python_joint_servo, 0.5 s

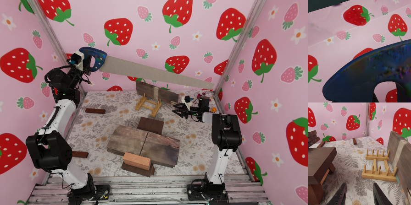R joints -3 117 67 18 -77 -29, 447 -167 158, 26 96 -10, 96 -27 -5, 43. L joints 8 98 90 37 32 18, 500 293 519, 81 -41 42, -17 -85 -50, 27. Camera -122 -29 871, 66 0 -75, 0 -100 0
right.servo_j([-0.050, 2.049, 1.168, 0.319, -1.337, -0.499])
right.gripper.move(0.043)
left.servo_j([0.137, 1.706, 1.574, 0.643, 0.554, 0.307])
left.gripper.move(0.027)

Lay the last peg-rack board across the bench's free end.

right.servo_j([-0.155, 2.408, 1.429, 0.885, -1.283, -0.073])
right.gripper.move(0.042)
left.gripper.move(0.000)
